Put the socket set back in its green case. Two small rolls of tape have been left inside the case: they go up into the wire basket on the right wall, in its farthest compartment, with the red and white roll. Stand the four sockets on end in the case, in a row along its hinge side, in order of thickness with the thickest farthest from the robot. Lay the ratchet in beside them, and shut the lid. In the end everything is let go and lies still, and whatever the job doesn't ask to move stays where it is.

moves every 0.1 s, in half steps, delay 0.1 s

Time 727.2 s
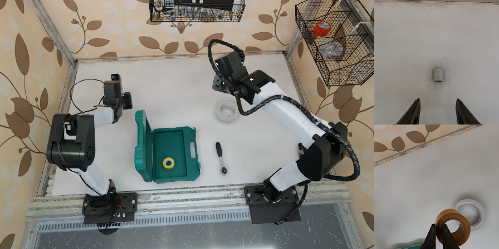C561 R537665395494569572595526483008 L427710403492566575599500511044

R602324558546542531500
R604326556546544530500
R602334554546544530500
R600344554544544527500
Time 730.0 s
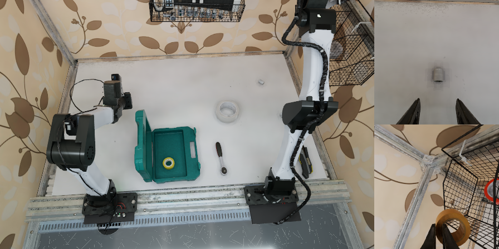C561 R608614438550527583538579451008 L427710403492566575599500511044

R497466486510500501500
R498490498
R497514510
R499530516492498499500
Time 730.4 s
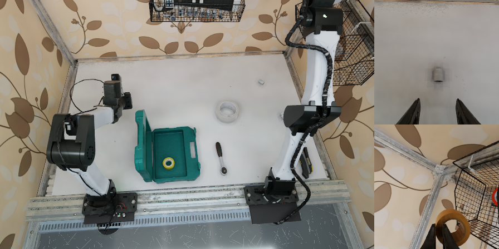C561 R608606434550519584538582458008 L427710403492566575599500511044

R499532516492498499500
R499530516492498499500
R497512508
R498500504
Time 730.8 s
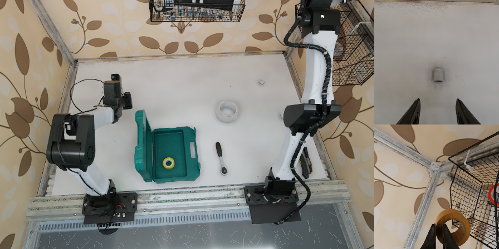C561 R608610436550523583538581455008 L427710403492566575599500511044

R498500504
R498500504
R498500504
hold
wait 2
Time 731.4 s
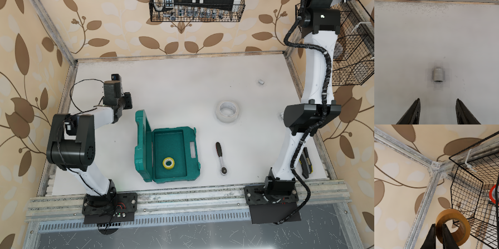C561 R608610436550522584538581456008 L427710403492566575599500511044

R508524521498500500500
R515546537496500502500
R517554541
R521568536488500505500
R520564524485500509500
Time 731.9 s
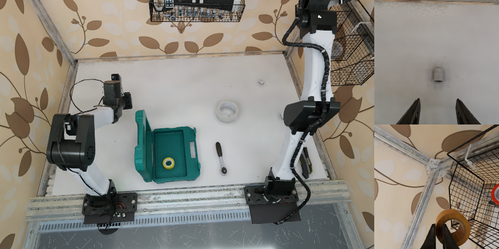C561 R610616441549525583538580454008 L427710403492566575599500511044

R517554513485500509500
R514542505487502509500
R510538497487502511500
R509534493487502511500
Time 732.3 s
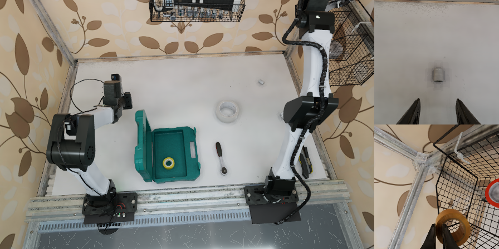C561 R612623444548531582536578449008 L427710403492566575599500511044

R511534491487502511500
R511536491487502511500
R509530493489502509500
R507530492489502509500
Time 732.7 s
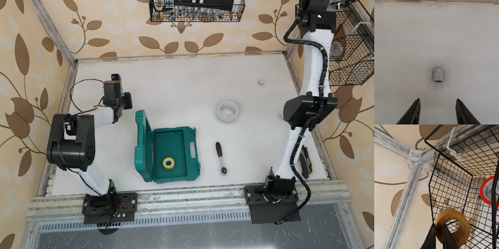C561 R613626444547535581534577446008 L427710403492566575599500511044

R507528492489502509500
R507528490489504509500
R509528491489504507500
R509528491489504507500
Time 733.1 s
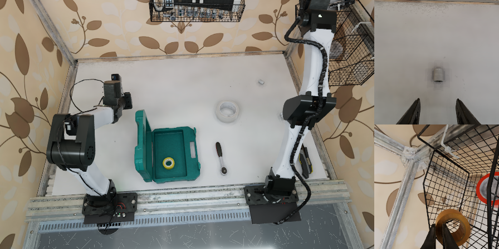C561 R613628444546538580533577445008 L427710403492566575599500511044

R507522490492504505500
R507518492494504506500
R505516490494502506500
R505514492494502504500
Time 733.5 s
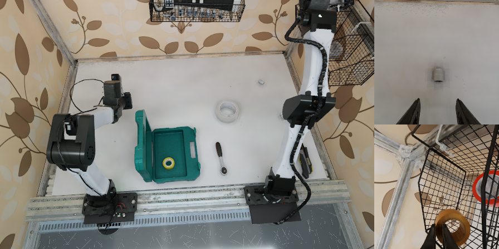C561 R613629444546540579532576443008 L427710403492566575599500511044

R505512492496504504514
R505510492496504504512
R504508494498502502507
R504504496
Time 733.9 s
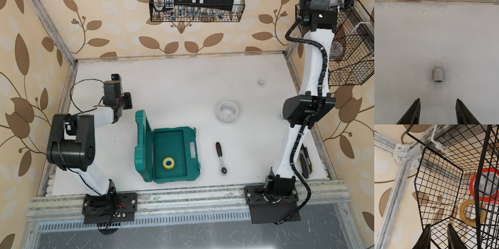C561 R613630443546542578531575442020 L427710403492566575599500511044

R502504498
R500488496
R500488496
R500486496
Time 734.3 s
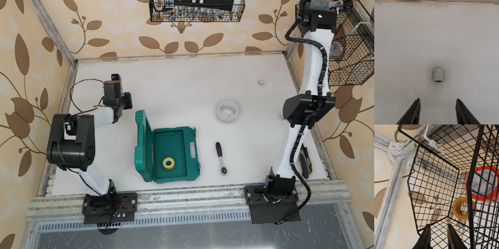C561 R614632443546543578530574440020 L427710403492566575599500511044

R500488494
R500488494
R498488494
R500488496
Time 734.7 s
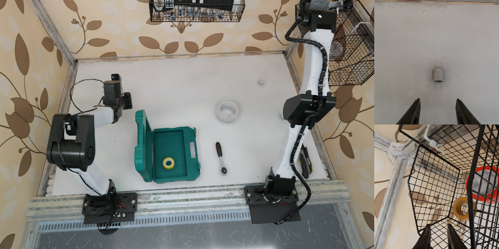C561 R614632443546543578530575441020 L427710403492566575599500511044

R500490496
R500490496
R500490496
R500492498
R500496498
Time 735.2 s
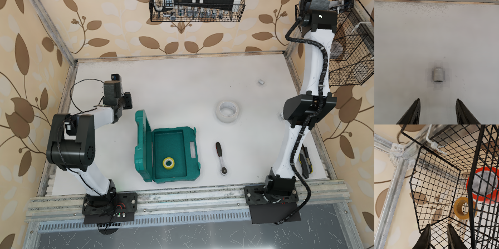C561 R614631443546542578530575441020 L427710403492566575599500511044

hold
hold
R494478500508500495500
R488456501515500491500
R484438501523500486500
